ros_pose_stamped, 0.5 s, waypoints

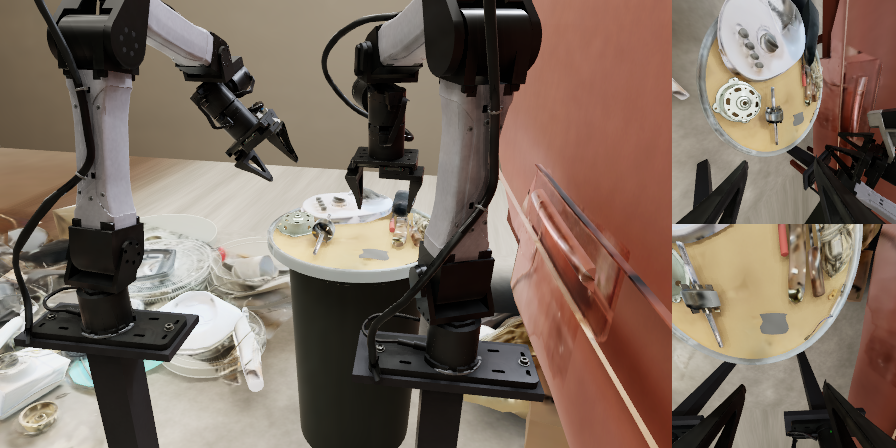R 265 -128 120, 12 -2 -99, -6 -100 1, 77. L 360 78 150, 13 -65 -75, -12 -76 64, 63. Camera -515 -166 404, 91 14 -38, 15 -99 0
right_pose: {position: {x: 0.2655, y: -0.1282, z: 0.1198}, orientation: {x: 0.998, y: -0.032, z: 0.059, w: 0.006}}
right_gripper: {position: 0.0774}
left_pose: {position: {x: 0.3598, y: 0.0781, z: 0.1505}, orientation: {x: 0.934, y: -0.035, z: 0.084, w: 0.344}}
left_gripper: {position: 0.0630}

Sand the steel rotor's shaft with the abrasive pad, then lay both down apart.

right_pose: {position: {x: 0.2608, y: -0.1296, z: 0.1200}, orientation: {x: 0.997, y: -0.035, z: 0.061, w: 0.002}}
right_gripper: {position: 0.0776}
left_pose: {position: {x: 0.3591, y: 0.0778, z: 0.1511}, orientation: {x: 0.936, y: -0.039, z: 0.087, w: 0.340}}
left_gripper: {position: 0.0628}
